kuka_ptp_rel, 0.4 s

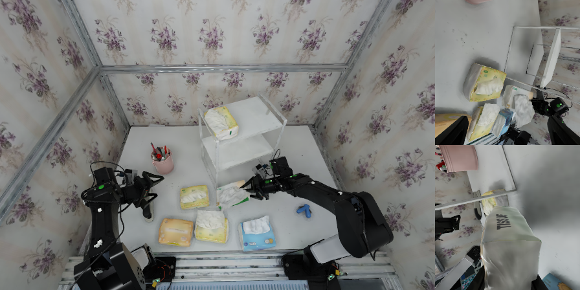R joints 20 87 44 -15 -50 46, 261 -71 104, 7 84 -54, -15 -53 -84, 36. L joints 27 65 47 -54 54 -24, 249 280 171, 54 -64 -55, 37 -41 83, 86. Camera -126 58 874, 64 -2 -77, -2 -100 1

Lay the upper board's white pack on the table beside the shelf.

R: PTP_REL {A1 1.06, A2 5.55, A3 -2.91, A4 7.45, A5 1.66, A6 -0.38}
R: GRIP(17.3)
L: GRIP(86.1)
